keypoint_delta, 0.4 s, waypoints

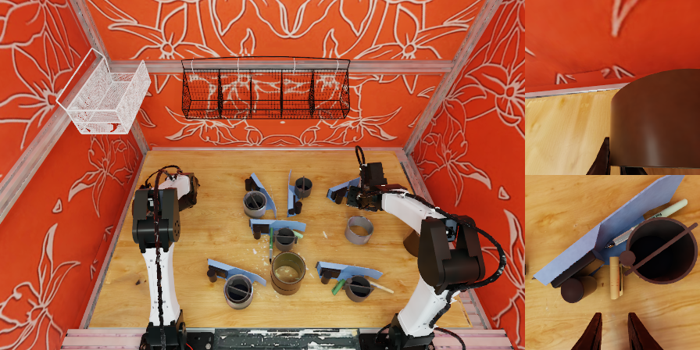R 330 827 570, -1 85 52, 97 14 -20, 25. L -401 841 503, -88 45 -15, -5 24 97, 9. Camera 894, 0 77 64, 100 0 0

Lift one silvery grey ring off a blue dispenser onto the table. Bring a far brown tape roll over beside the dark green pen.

R500500500504501499496499501 L514448486511514495509518513
